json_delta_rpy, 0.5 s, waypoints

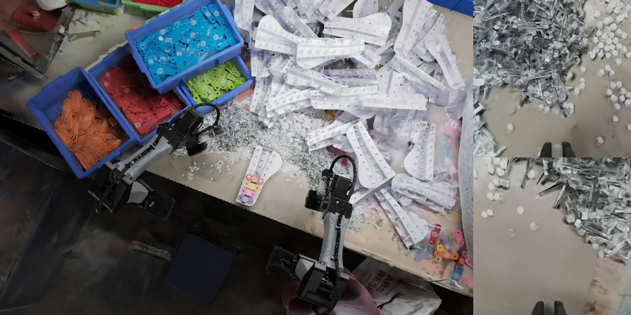R 248 -250 71, 12 27 -95, 18 -95 -25, 9. L 274 188 79, 23 -33 -91, -74 -67 6, 9. Camera 51 -40 1408, 16 7 -98, 41 -91 0

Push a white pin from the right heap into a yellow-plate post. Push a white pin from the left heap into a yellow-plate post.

{"right": {"position": {"x": -5.1, "y": 83.9, "z": 36.5}, "rotation": {"roll": 15.2, "pitch": -31.9, "yaw": 25.9}, "grip": 0.03}, "left": {"position": {"x": -33.6, "y": -132.9, "z": 42.6}, "rotation": {"roll": -33.1, "pitch": -26.4, "yaw": -15.6}, "grip": 0.04}}
